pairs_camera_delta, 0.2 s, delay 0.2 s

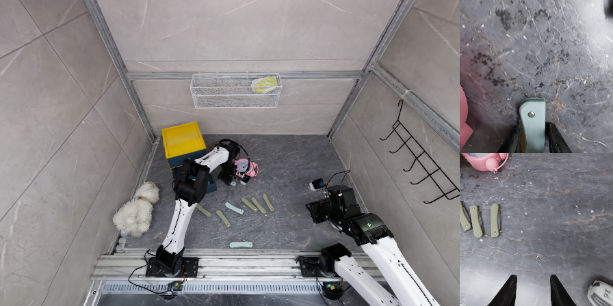R 329 210 746, -16 3 99, 97 -21 16, 34. L -5 152 1001, 8 68 73, -42 68 -60, 27. Camera 875, -1 -65 -76

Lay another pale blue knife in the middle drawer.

R: rotation rx=+0.0 ry=+0.0 rz=+0.0 grip=-1 | L: position x=-4 y=-4 z=-16 rotation rx=-1.4 ry=-0.8 rz=+0.6 grip=-17
